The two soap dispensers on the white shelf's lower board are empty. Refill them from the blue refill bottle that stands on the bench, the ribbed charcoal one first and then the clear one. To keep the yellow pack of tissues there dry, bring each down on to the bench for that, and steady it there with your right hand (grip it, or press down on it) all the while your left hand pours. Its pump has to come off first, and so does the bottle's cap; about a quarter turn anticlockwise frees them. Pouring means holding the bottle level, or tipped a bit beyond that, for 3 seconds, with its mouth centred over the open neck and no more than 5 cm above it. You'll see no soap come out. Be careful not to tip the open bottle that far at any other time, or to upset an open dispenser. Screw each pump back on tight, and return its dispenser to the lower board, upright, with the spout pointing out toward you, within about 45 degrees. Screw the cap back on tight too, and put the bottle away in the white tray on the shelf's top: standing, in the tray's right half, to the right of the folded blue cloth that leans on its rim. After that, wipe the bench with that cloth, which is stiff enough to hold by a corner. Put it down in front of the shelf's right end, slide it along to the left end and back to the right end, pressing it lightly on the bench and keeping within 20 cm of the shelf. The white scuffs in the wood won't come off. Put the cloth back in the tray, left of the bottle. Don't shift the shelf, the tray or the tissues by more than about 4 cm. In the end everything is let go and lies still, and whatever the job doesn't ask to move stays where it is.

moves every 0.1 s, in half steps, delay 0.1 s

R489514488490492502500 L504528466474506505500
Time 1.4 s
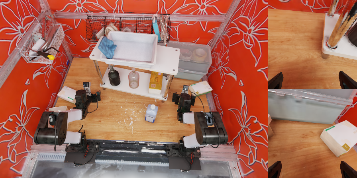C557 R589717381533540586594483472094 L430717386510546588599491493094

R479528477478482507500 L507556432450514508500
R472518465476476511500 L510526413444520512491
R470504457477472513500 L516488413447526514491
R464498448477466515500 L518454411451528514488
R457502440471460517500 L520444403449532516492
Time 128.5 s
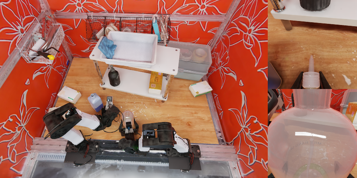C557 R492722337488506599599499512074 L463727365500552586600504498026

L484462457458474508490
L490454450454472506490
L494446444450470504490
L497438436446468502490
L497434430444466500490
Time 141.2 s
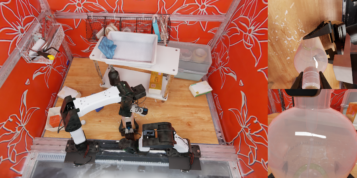C557 R492722337487507599599499513074 L492699334499600498478498402031

hold
L506502502
L506500502
L502496500
L498492498500500500500
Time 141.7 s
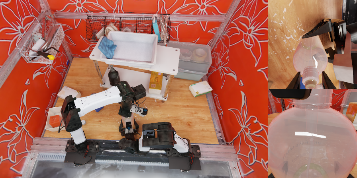C557 R492722337487507599599499513074 L492700334498600498478497402035

L502488500
L504486502500500498500
L504492502
hold
L498502496498498500465
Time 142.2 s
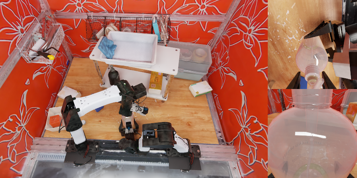C557 R492722337487507599599499513074 L493698334499600499478498402035

L498502498498494500465
L500502500500462500475
L500502500500430500475
L500502498500394500475
L500502500500370500490
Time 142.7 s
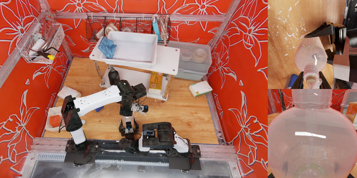C557 R492722337487507599599499513074 L493698334499600498502498400025

L500502500500354500490
L498502498500346500490
L500506498500340500490
L500508498500338500490
L500510498498336500490
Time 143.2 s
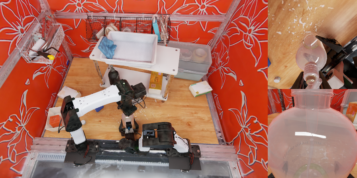C557 R492722337487507599599500513074 L493696334500600499572499431025

L500512498498338500490
L500512496498338500490
L502512498500338500490
L504512498500350498490
L506512498500362498490
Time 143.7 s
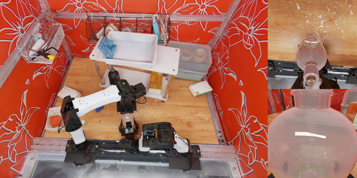C557 R492722337487507599599500513074 L493696334500600500598500518025

L508518498500402498490
L510522500500438498490
L506526498500468498490
L504528496500484500490
L504524498500492500490
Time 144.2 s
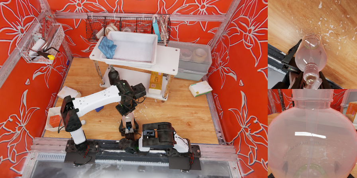C557 R492722337487507599599500513074 L492697334500600500578500562025

L504520498500494500490
L504520498
L504520498
L504520498
L504520498
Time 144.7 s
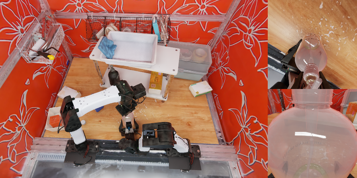C557 R492722337487507599599500513074 L492698334500600500577500564025

L504520498
L504522498
L502518496498474502490
L500516496498452502490
L502512498498472502490
L504512498500500500490
L504512498500542500490
L504512498500574500490
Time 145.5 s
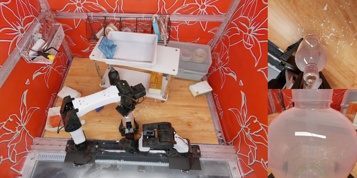C557 R492722337487507599599500513074 L492697334500600500572499570025

L504512498500596502490
L502512498498608502490
L502512498498608502490
L502510498498606500490
L502508498498600500490
